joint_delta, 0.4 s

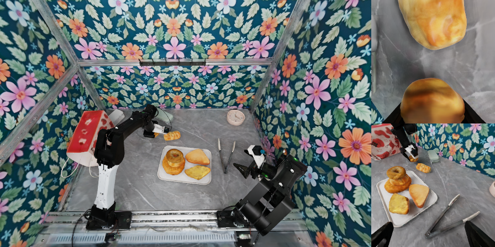R joints -52 72 50 -85 -70 -108, 216 -320 214, 66 67 -35, 71 -71 -1, 92. L joints -18 131 108 -49 -2 81, 490 149 51, 28 -6 -96, -94 17 -29, 63. Camera -115 -55 884, 63 -1 -77, -1 -100 0

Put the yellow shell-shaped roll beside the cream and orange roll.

R500500500500500500501 L497520490513500497522
